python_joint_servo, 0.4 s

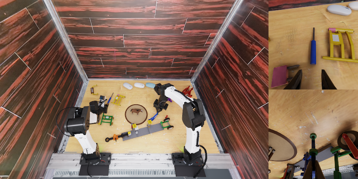R joints 23 117 94 -76 -11 52, 315 -140 94, -21 12 -97, -50 -87 0, 8. L joints 7 105 31 41 18 12, 409 304 39, 82 -22 -52, -25 -97 0, 32. Camera -114 51 911, 62 0 -78, 0 -100 0
right.servo_j([0.403, 2.044, 1.649, -1.321, -0.188, 0.902])
right.gripper.move(0.008)
left.servo_j([0.124, 1.832, 0.540, 0.722, 0.322, 0.203])
left.gripper.move(0.032)

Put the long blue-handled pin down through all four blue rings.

right.gripper.move(0.000)
left.servo_j([0.094, 1.869, 0.601, 0.681, 0.298, 0.199])
left.gripper.move(0.033)
